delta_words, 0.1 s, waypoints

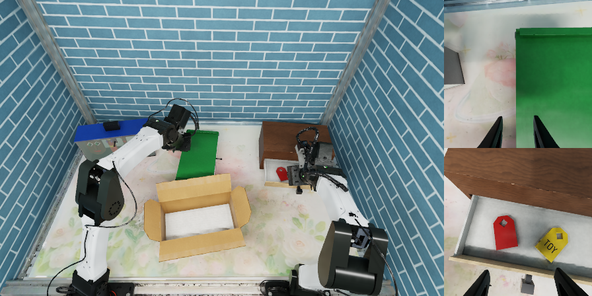R 295 741 497, -3 81 59, 99 -4 10, 65. L -146 734 624, 4 85 52, 100 -1 -7, 32. Camera 875, 2 77 64, 100 -2 0

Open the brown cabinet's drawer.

R left 14 down 5 away 10 tipnear 9 ccw 5 open 1 L right 0 tipaway 0 close 1
